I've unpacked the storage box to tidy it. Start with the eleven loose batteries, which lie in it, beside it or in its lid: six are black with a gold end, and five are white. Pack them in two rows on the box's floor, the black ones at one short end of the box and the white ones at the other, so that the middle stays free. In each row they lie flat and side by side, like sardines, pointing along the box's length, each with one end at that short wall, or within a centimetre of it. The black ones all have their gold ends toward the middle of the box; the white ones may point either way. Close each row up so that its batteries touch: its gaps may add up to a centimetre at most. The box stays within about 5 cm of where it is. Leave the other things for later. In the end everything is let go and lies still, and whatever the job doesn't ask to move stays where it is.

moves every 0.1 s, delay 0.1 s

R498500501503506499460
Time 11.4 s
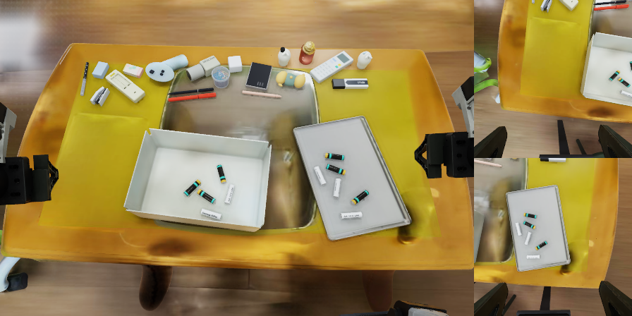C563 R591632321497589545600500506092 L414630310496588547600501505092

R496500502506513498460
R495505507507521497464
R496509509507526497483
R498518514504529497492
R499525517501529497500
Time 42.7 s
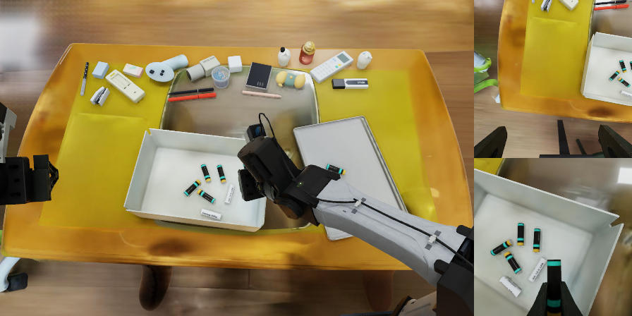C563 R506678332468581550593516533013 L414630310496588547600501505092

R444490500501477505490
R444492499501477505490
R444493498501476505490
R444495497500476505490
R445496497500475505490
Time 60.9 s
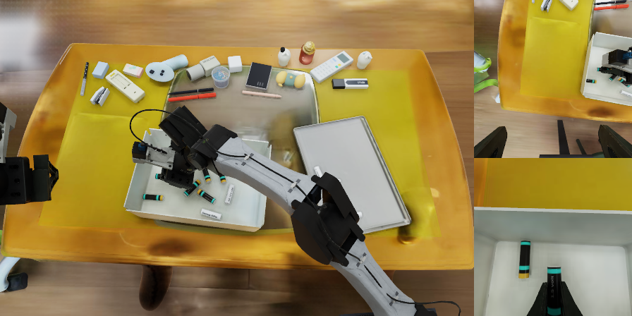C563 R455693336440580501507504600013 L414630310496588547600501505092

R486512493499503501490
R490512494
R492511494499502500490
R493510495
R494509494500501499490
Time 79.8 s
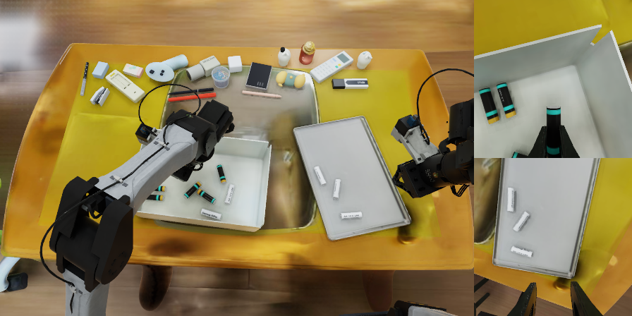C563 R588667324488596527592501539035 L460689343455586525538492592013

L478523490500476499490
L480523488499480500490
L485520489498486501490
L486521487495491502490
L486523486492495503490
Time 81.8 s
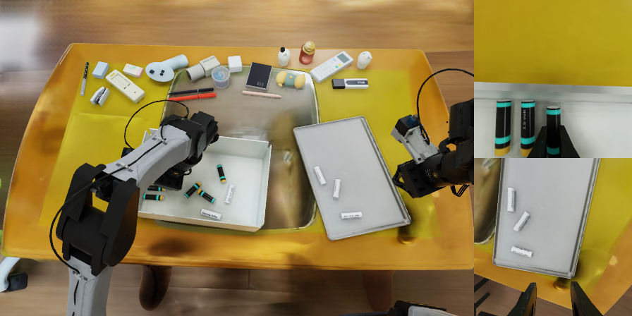C563 R588667324488596527592501539035 L451701337448585507510498599013

L500501498
hold
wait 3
L501500500500500500514
L501500500500500500507
hold
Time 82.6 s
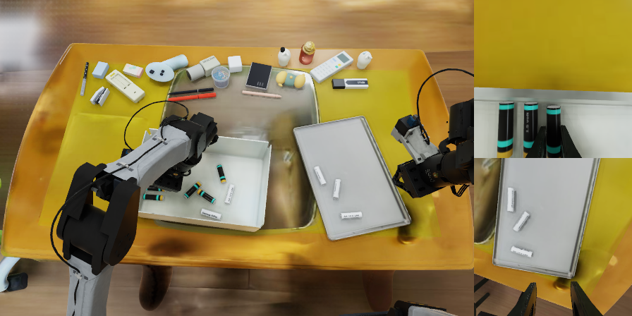C563 R588667324488596527592501539035 L450701336448585505510500600022

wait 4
L501501499499501500500
L501502497
L501502495498502501500
L501503493497502502500
L501502493496502502500
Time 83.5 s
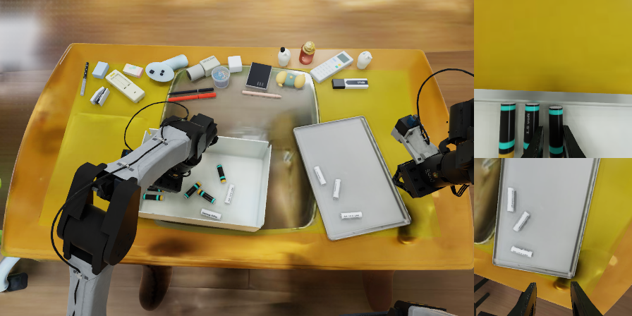C563 R588667324488596527592501539035 L450702336447585504510501600020

L502502492496502502500
L503502493497502501500
L504501494498503501500
L503501493497503501500
L502501492497503502500
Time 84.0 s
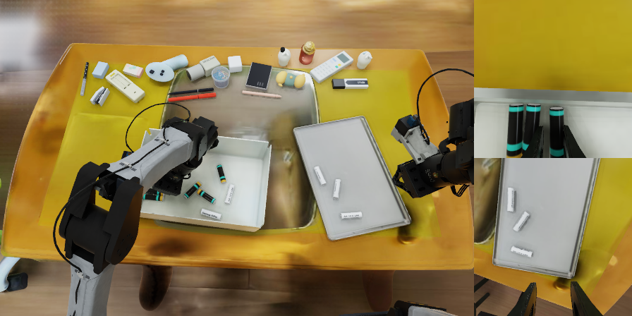C563 R588667324488596527592501539035 L450702334446584501510505599020

L504492497500502500500
L505483500503502498500
L506477503506502497500
L507471506508502496500
L509468506507506489500
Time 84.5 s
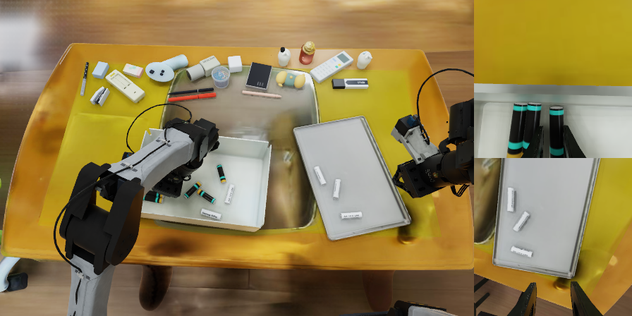C563 R588667324488596527592501539035 L450702333445584501511506599020

L512469506504510483500
L524477501500515479500
L534486496497519478500
L540494490493519478516
L545498487492519478516
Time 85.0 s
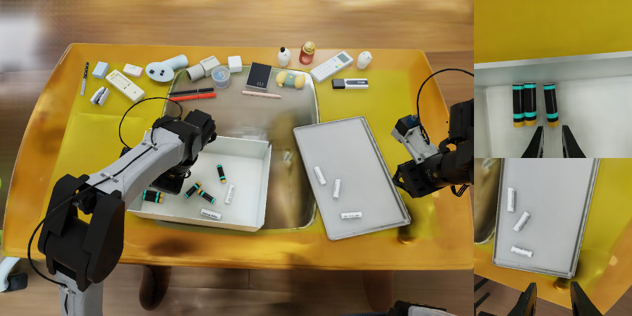C563 R588667324488596527592501539035 L457697332465593506524503597027

L551493490494519476508
L551488492496518477500
L543484496499515480500
L539481499500514481500
L536480501501513482500
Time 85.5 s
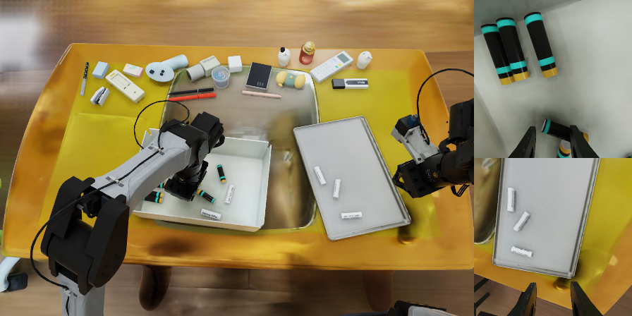C563 R588667324488596527592501539035 L471700328486599499541506591035

L533479502502512483500
L532479503503511484500
L528479504504509486500
L523480503504509487500
L520481503503508487500
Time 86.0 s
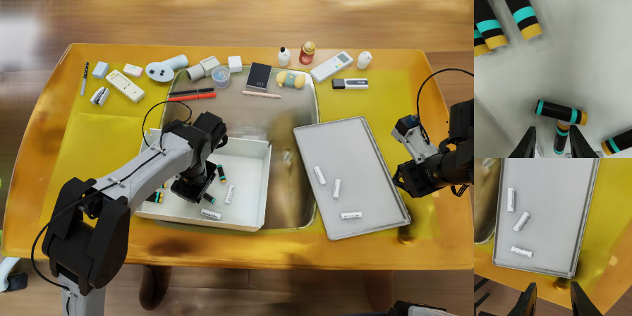C563 R588667324488596527592501539035 L477700326498600495548505588035

L517483500502508487500
L515484499501508487500
L512485499501508488500
L510485500502506490500
L508484502503504492500
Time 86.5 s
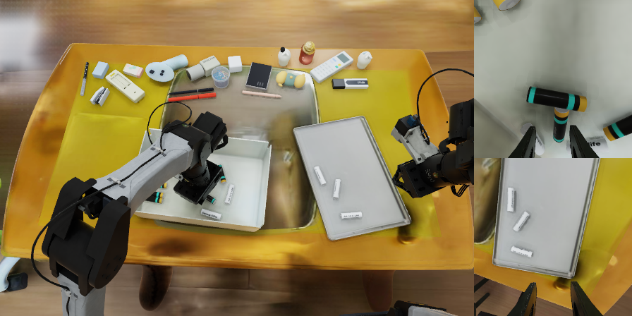C563 R589667324488596527592501539035 L480700324506599491554504584035

L506484504504503494500
L505484505505502494500
L504484506505502495500
L504484506505502495500
L503486506504502496500
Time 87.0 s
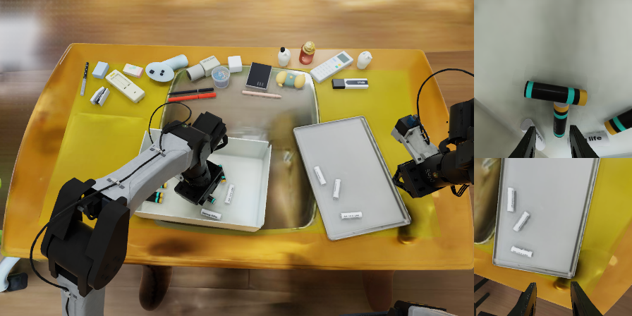C563 R589667324488596527592501539035 L482699324510599491556502583035

L501491504503501497500
L500496503
hold
hold
hold
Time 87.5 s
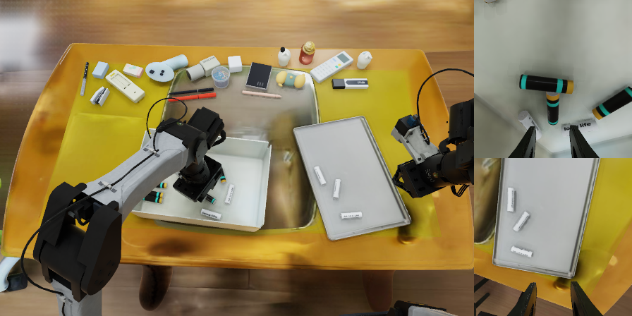C563 R589667324488596527592501539035 L482696325513599494557498582035

hold
L500506500
L500511500
L499513499499500501500
L498514498
L499512498
L498514498497500502500
